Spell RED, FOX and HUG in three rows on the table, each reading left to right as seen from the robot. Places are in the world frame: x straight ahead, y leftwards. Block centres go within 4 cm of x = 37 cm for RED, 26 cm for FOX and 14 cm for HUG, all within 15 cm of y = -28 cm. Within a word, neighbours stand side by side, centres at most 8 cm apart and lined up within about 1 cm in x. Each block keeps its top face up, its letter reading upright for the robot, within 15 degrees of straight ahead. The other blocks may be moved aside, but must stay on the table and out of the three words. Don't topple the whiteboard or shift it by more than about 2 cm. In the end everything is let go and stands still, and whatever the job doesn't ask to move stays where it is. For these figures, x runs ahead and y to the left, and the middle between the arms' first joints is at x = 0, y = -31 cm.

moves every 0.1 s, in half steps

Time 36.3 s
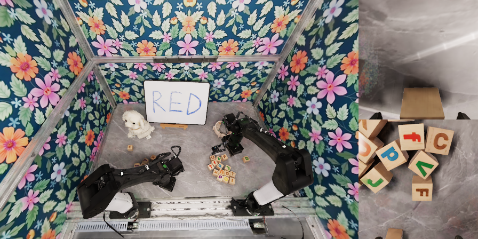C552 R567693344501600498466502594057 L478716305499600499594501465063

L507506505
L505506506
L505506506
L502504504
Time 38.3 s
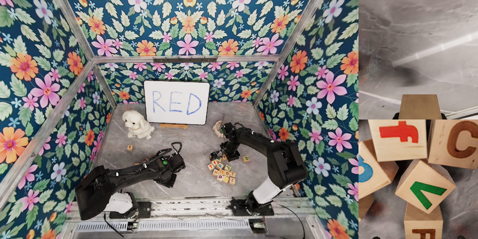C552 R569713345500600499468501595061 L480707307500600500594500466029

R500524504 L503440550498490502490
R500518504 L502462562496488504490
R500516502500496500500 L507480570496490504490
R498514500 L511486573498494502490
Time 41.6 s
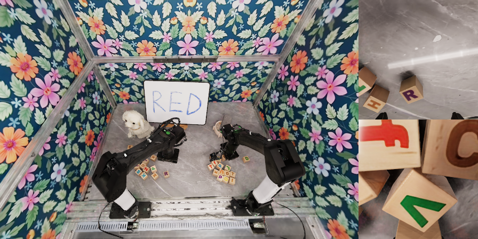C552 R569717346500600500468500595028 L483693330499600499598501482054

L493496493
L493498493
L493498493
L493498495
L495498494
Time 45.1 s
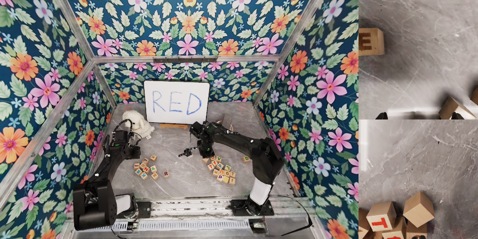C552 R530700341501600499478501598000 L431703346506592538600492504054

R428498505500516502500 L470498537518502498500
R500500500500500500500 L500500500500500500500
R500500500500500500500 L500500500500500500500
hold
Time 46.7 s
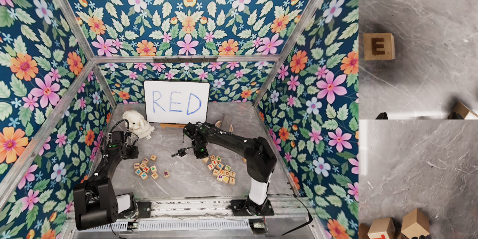C552 R525700341501600499479501598000 L428703346506592539600492505054

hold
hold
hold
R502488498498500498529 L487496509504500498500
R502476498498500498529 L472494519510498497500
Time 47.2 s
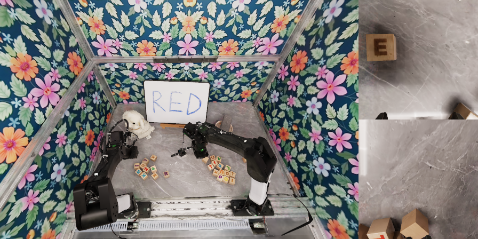C552 R524700341501600500479501598009 L428703346506592540600491505054

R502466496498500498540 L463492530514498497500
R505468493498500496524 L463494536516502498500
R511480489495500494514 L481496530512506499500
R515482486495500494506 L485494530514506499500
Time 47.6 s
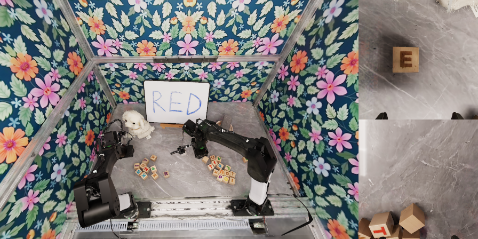C552 R523696342500600500479500598051 L421703349505589545599490509054

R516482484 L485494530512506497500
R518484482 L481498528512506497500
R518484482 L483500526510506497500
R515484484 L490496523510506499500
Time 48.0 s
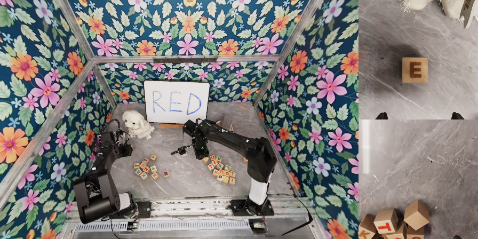C552 R525695341502600499479502598054 L418704352506587549599488508054

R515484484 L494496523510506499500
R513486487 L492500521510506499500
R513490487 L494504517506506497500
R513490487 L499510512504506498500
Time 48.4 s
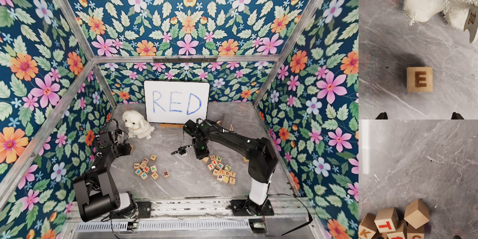C552 R525694340502600499479501598054 L416704354507585552599488507054

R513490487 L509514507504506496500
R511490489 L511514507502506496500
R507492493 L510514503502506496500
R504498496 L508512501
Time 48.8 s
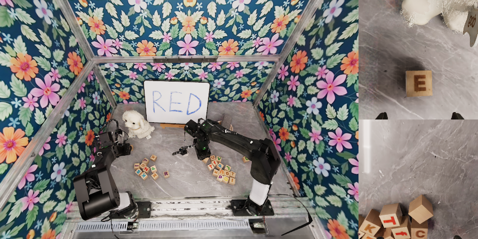C552 R526693339502600499479502598054 L416704355508584553599487506054

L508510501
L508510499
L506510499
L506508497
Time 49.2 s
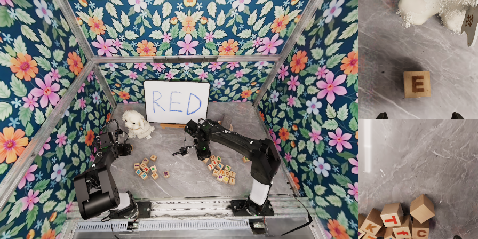C552 R527693339502600498479502598054 L417705355509584553599486504054

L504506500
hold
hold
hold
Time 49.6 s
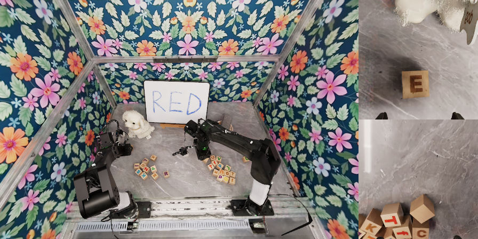C552 R527693339502600498479502598054 L417705355510584553599486504054

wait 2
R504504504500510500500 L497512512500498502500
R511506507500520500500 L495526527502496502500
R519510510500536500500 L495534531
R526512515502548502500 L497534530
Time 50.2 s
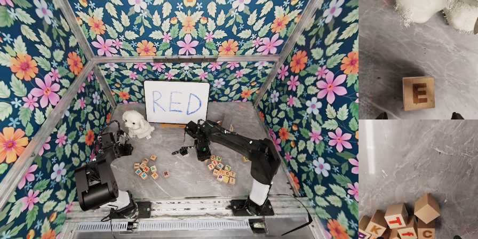C552 R528695338504600497488504599054 L417710357511584552599485504054

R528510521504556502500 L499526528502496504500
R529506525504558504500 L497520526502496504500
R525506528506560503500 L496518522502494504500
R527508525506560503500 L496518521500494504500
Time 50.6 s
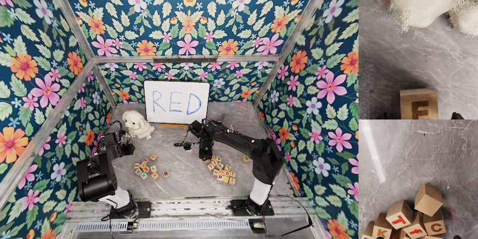C552 R533697340504600496512503599054 L417714360511584553599485504054

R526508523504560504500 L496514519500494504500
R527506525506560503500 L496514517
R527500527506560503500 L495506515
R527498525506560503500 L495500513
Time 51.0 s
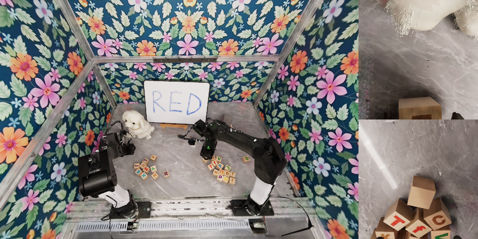C552 R538699342504600496542502591054 L418717361510584553599485504054

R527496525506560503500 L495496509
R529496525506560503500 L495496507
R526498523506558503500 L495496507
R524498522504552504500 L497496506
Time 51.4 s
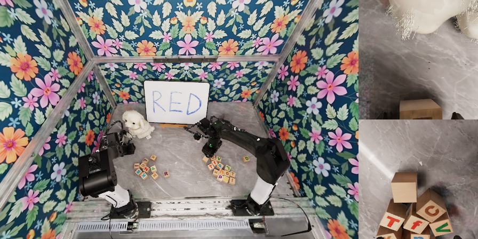C552 R542699344503600496566501575054 L417717362509585553599486505054

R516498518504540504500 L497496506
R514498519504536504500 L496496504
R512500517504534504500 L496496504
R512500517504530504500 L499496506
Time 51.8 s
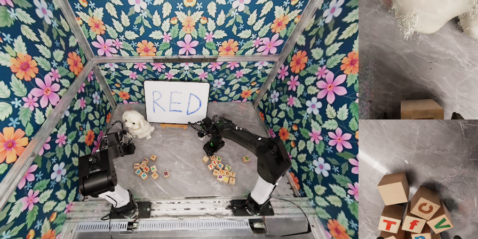C552 R545700345503600496577500563054 L417717362508585552599487507054

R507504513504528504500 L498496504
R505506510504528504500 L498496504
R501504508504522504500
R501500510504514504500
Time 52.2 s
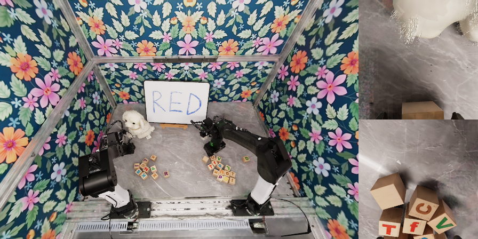C552 R546701345503600496584500555055 L417717362508584553599487507054

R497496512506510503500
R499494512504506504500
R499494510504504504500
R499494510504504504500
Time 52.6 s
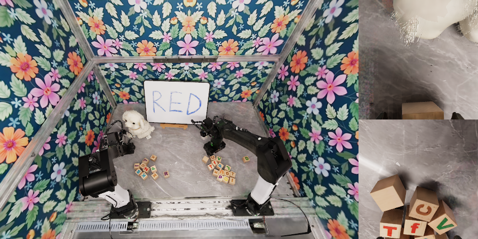C552 R546701346503600496585500553055 L417717362508584553599487506054

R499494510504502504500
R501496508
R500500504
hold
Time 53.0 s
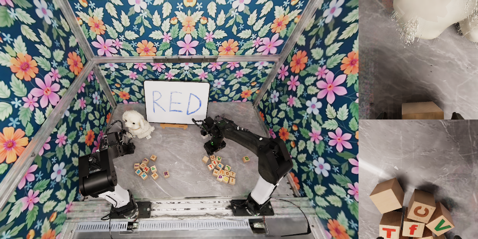C552 R546700347502600498586500552055 L417717362508584553599487506054

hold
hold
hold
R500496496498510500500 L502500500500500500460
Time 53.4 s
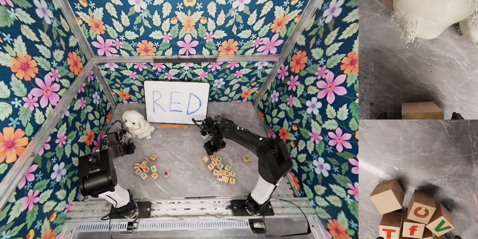C552 R546701347501600498586500552055 L417717362508584553599487506054

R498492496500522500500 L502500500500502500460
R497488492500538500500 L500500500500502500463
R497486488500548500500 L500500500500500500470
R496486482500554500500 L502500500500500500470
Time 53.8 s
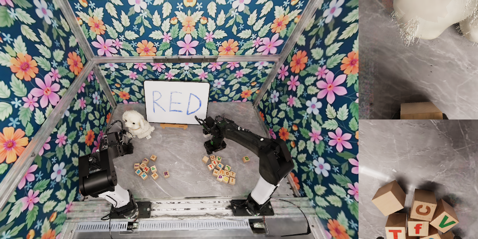C552 R546700347501600499592500540055 L417717362508584553599487506031

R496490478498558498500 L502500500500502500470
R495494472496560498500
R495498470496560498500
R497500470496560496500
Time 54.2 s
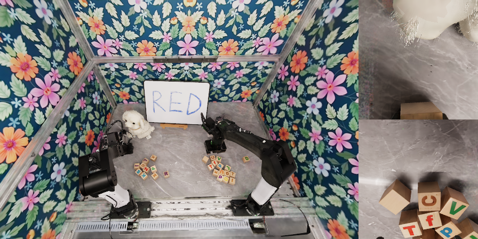C552 R545698344500600499600500509055 L417717362508584553599487506031

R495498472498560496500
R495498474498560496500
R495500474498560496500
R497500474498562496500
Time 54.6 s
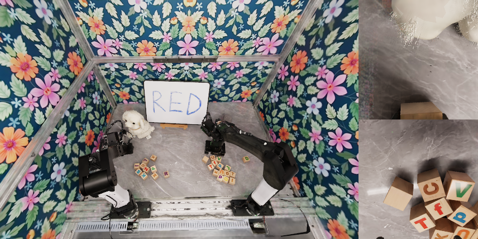C552 R544698341500600499598500481055 L417717362508584553599487506031

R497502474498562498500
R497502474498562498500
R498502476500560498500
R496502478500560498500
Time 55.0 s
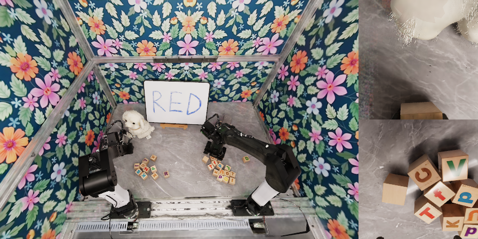C552 R543698337499600498589499454055 L417717362508584553599487506031

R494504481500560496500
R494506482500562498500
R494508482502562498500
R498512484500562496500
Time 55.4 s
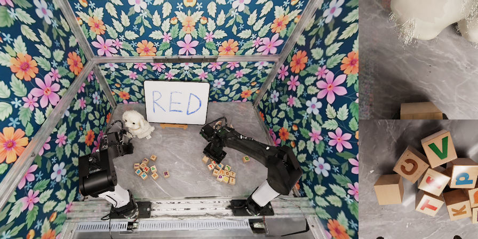C552 R543699334499600498572499431055 L417717362508584553599487506031

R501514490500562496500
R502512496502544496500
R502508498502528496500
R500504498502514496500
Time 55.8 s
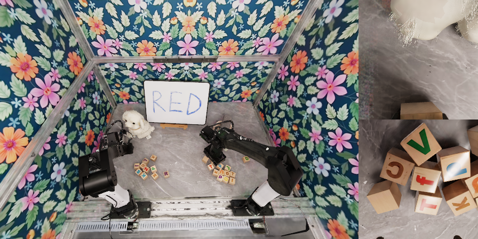C552 R543700333499600498556498417055 L417717362508584553599487506031

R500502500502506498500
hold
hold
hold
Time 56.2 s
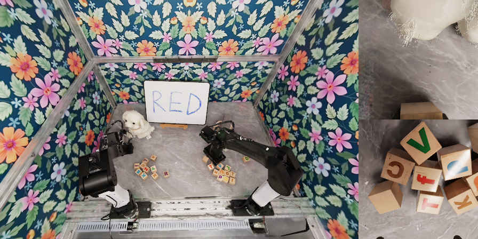C552 R542700333499600498554499416055 L417717362508584553599487506031

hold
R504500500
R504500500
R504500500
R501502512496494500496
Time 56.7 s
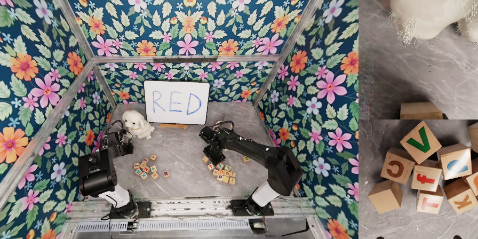C552 R542700333500600498554499416054 L417717362508584553599487506031

R500502522492486503500
R495502535487478509492
R490504543483472514494
R488506539482470516493
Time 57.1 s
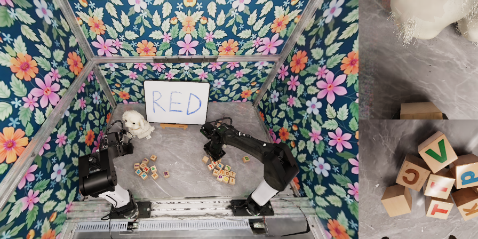C552 R542700339497600495560498420046 L417717362508584553599487506031

R485506532482468516495
R485504516485474512500
R485504514485476512500
R487506511485478512500
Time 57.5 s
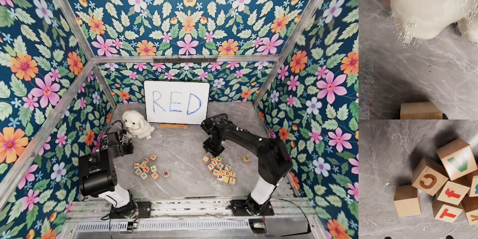C552 R541700342494599490569497428042 L417717362508584553599487506031

R489506513487484511500
R491510513487484511500
R491510511487484511500
R489510511489486511500
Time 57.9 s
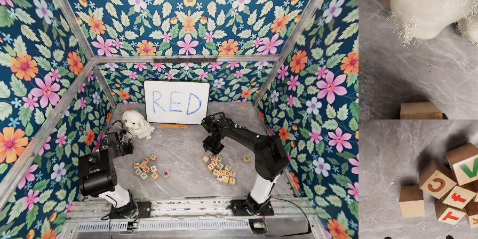C552 R541701344491599486574497433042 L417717362508584553599487506031

R487514507489486511500
R484516504489484511500
R486514503491488509500
R488510503493492509500
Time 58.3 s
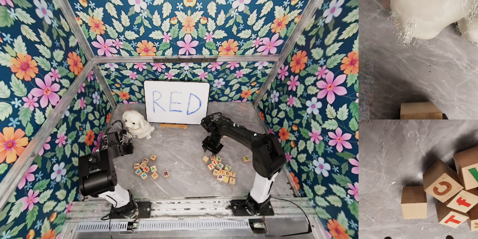C552 R540702344490598483578497437042 L417717362508584553599487506031

R490506505495496507500
R490504505495496507500
R492504505495498507500
R492504505495498507500
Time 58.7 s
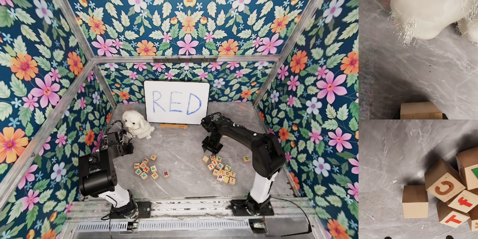C552 R540703344489598482578498438042 L417717362508584553599487506031

R494504505494498505500
R496504502
hold
hold
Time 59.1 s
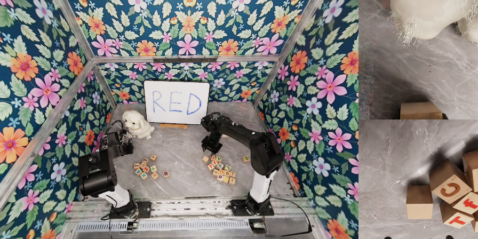C552 R539703345487597480579498439042 L417717362508584553599487506031

hold
hold
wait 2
R496516502504500502500
R492534503504498502500
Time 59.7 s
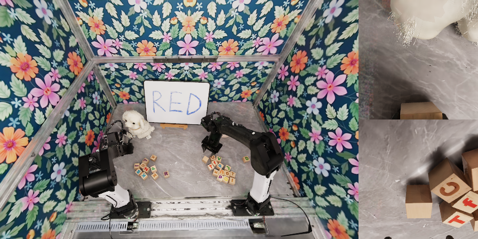C552 R539703345487597480579498439042 L417717362508584553599487506031

R492546499
R491554493
R493550493
R491546493
